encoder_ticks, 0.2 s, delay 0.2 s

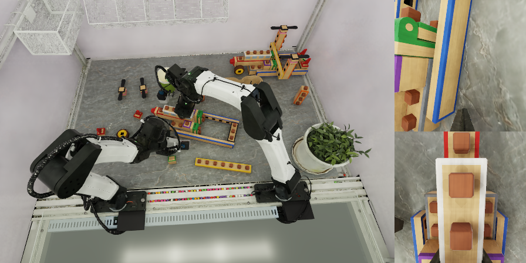R joints 45 127 109 -58 -6 -25, 331 56 83, 9 24 -97, 94 -33 0, 31. L joints -37 83 20 17 8 65, 241 92 25, 46 -52 -72, -81 9 -58, 0. Camera -163 7 844, 47 -1 -88, -6 -100 -2
2563,3493,3285,1387,1984,1765,31,1627,2987,2278,2237,2134,2790,0

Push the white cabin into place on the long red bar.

2563,3493,3285,1387,1984,1765,0,1639,3047,2302,2285,2144,2793,0
